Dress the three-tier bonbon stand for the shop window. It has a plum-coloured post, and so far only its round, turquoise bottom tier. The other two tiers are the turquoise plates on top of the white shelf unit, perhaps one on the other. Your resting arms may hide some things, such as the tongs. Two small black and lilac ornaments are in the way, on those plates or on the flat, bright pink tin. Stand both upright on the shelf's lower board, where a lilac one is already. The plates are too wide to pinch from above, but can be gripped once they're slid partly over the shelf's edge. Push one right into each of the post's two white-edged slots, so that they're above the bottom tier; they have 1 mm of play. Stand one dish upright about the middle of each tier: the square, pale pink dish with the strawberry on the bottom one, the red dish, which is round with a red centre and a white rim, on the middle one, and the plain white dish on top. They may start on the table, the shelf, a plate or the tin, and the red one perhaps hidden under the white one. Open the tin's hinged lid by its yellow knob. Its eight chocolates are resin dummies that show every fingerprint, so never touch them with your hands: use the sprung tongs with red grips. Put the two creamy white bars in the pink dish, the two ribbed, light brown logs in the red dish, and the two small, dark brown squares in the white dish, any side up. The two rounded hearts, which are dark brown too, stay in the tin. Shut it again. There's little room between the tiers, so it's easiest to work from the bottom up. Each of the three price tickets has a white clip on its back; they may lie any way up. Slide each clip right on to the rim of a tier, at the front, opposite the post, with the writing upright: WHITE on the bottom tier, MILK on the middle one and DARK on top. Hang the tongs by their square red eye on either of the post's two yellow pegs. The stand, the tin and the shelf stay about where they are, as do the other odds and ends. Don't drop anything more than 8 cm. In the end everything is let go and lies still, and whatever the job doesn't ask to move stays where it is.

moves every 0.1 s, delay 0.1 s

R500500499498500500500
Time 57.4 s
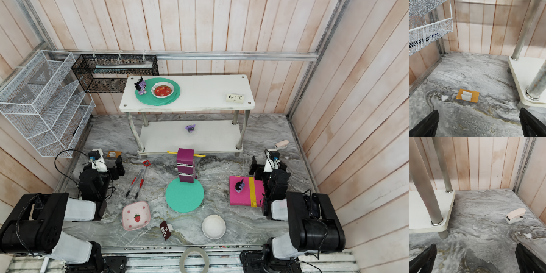C551 R565690374505520598600502494093 L399690374487521597599495514093

R500499498496500500500
R498491499497499500500
R497481500498498500500
R492485497496491499477
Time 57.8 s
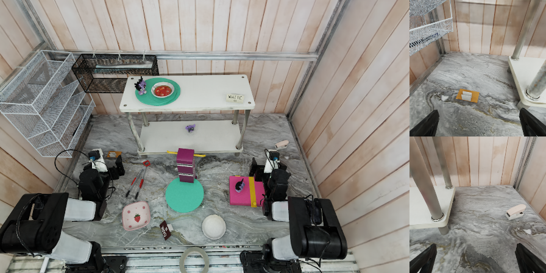C551 R565690373505524597600502494093 L399690374487521597599495514093

R487493492493485498477
R483503484490480498488
R482507480489478498500
R481505477490477498500
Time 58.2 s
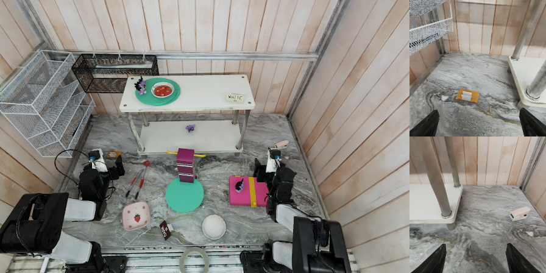C551 R563688369493530595600501507071 L399690374487521597599495514093

R481503475491477498500
R481503474492477498500
R482501473493477498500
R482501473494478498500
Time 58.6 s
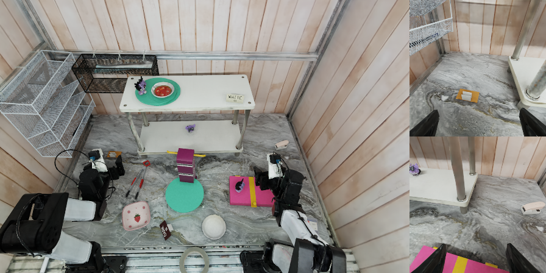C551 R560689361478538590597500524071 L399690374487521597599495514093

R482501472495479498500
R481501472495479498500
R482501472496479498500
R482501473496479497500
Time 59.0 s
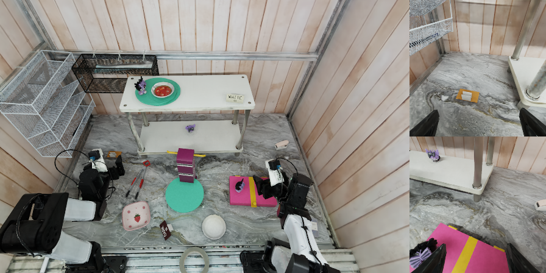C551 R558691353465544583592500539071 L399690374487521597599495514093

R482502472496479497500
R481504474497479497500
R481504476497480497500
R481507481498481497500
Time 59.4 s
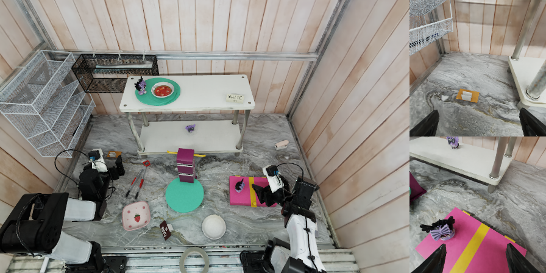C551 R555694346454550574584498553071 L399690374487521597599495514093

R482508486498482496500
R482511492497483496500
R482510497498484497500
R485504500499487498500
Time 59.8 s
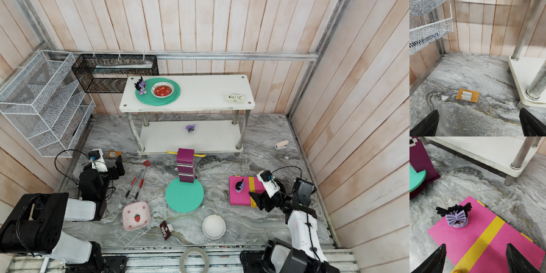C551 R551699343446556563575499566071 L399690374487521597599495514093

R487502501500489499500
R489500503500491499500
R489501503499492499500
R490500503500493499500
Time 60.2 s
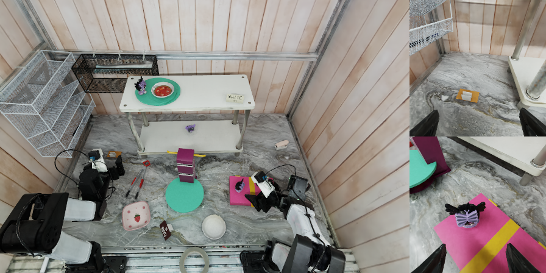C551 R547702342441558556569501572071 L399690374487521597599495514093

R494498504501495499500
R495498504501495499500
R494499505500495500500
R493499505500494500500
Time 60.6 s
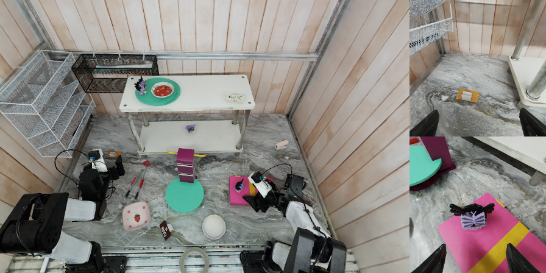C551 R545704342439560552566502575071 L399690374487521597599495514093

R495497504501496500500
R497495504502497499500
R498494504
R498494504
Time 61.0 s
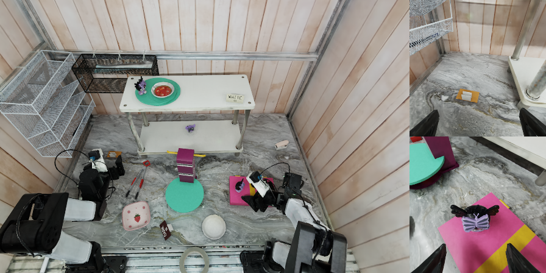C551 R544705343438560550564503577071 L399690374487521597599495514093

R499494504
R499494503
R499495502
R498497501
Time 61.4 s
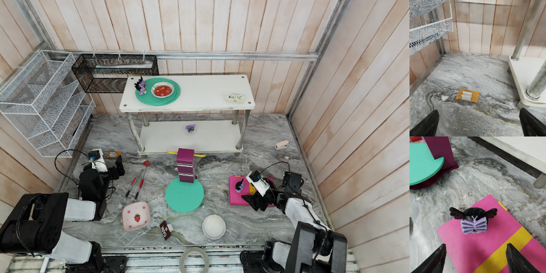C551 R544704344438560551564501577071 L399690374487521597599495514093

R498498499
R498499499
hold
hold
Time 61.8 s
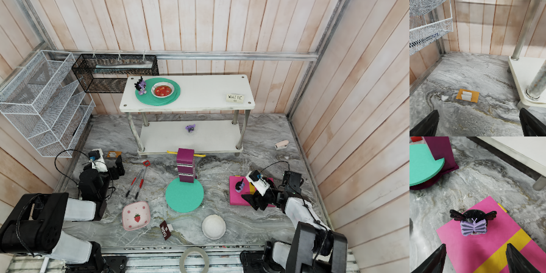C551 R544704344438560550563501578071 L399690374487521597599495514093

hold
R497501504500501501500
R495502509501502501500
R492506513502502501500
R491511515501504501500
R495512510500504500500
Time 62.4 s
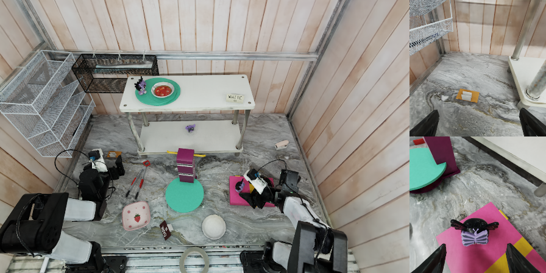C551 R541703346436558550561499579071 L399690374487521597599495514093

R496513508499505500500
R497512508499505500500
R495514506498504500500
R497513504498504500500
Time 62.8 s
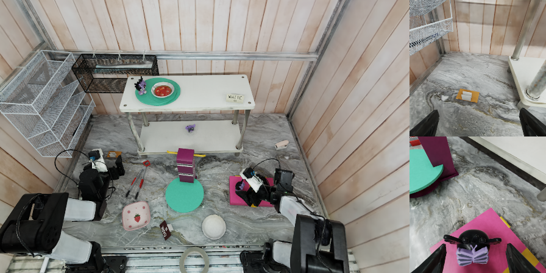C551 R538706349436558551562500579071 L399690374487521597599495514093

R499512503498503500500
R499512501498503499500
R497514499497502499500
R496514498497502500500
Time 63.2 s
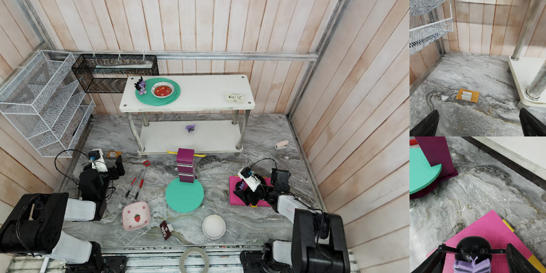C551 R536707349436558550562500579071 L399690374487521597599495514093

R499513498497502500500
R501511498497503500500
R502509499498503499500
R502508498499503499500
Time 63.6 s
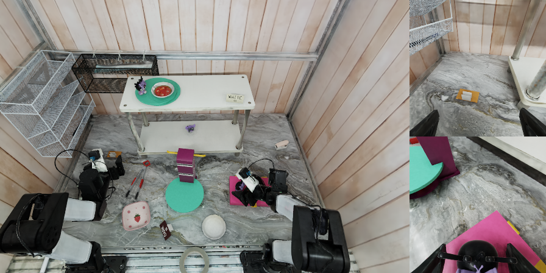C551 R535708349435558549561501579071 L399690374487521597599495514093

R502508498498503499495
R503508498498503499495
R502507498498502500490
R502504499499501500490
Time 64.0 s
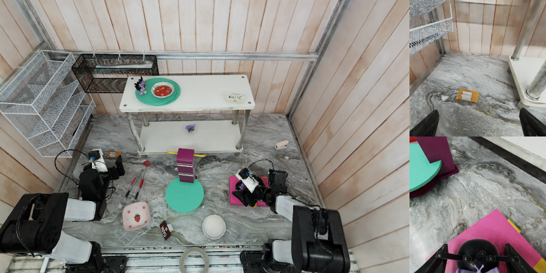C551 R536710349437559550563502578063 L399690374487521597599495514093

R501502500500501500490
R501500500500501500490
R501500500500501500490
R500500500500500500490
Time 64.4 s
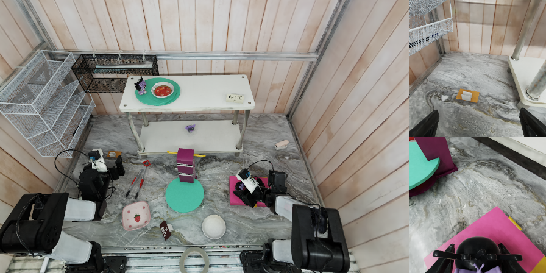C551 R536710349437560550563502577047 L399690374487521597599495514093

R500499500500500500490
R500499500500500500490
R500499500500500500490
R500499500500500500490
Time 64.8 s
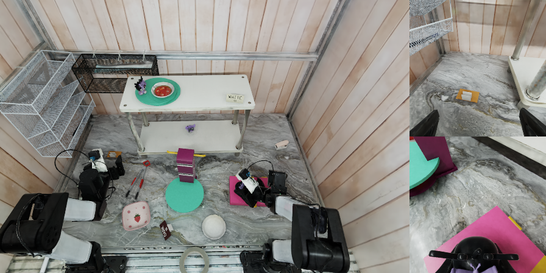C551 R536710349437560550563502577036 L399690374487521597599495514093

R500499500500500500490
R500499500500500500495
R500499500500500500495
R500499500500500500495
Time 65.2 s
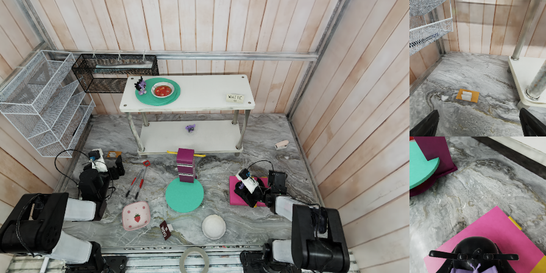C551 R536710349437560550563502577036 L399690374487521597599495514093

R500499500500500500505
hold
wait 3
R500494499499500500500
R500487497497501500500
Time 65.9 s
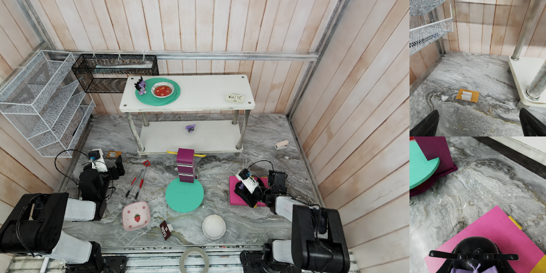C551 R536710348437560549563503577036 L399690374487521597599495514093

R500479506497505500500
R499474517497508500500
R494472532496511500500
R490470542496514500500
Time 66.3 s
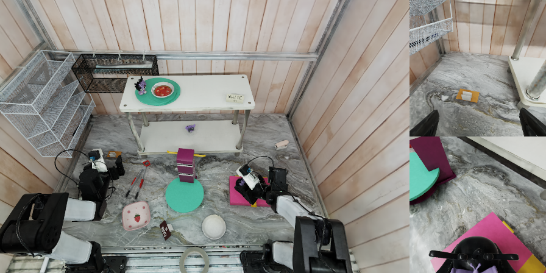C551 R535703352440561552567503574036 L399690374487521597599495514093

R487472546497514500500
R487477544498513500500
R488483540498511500500
R487484541499510500500
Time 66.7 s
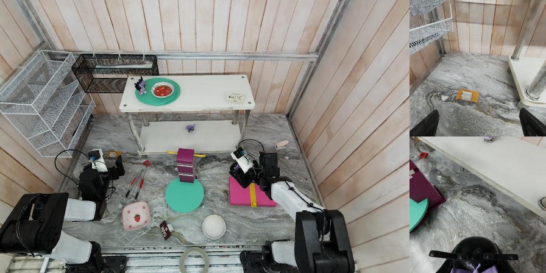C551 R529694365445562556574504567036 L399690374487521597599495514093

R485482543501509500500
R484482543502508500500
R483483543503508500500
R483485544504507500500
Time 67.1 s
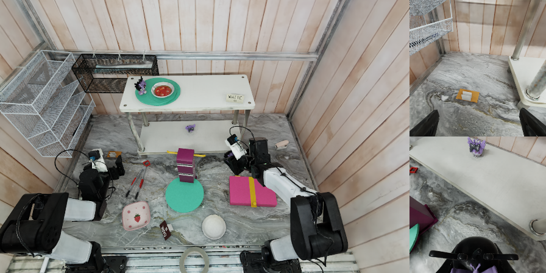C551 R524689377449562560578504563036 L399690374487521597599495514093

R481485546504507500500
R487488535504505500500
R486491537505504500500
R485495539506504500500
